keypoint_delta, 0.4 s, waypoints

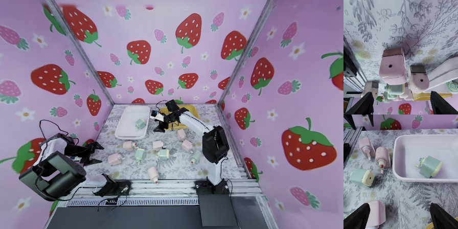R -113 602 401, -82 58 -3, 0 5 100, 84. L -461 674 218, 45 89 13, -22 -4 98, 79. Camera 801, 0 77 64, 100 0 0

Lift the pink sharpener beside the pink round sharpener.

R499492505494496501495490510 L504506496508501498512492490
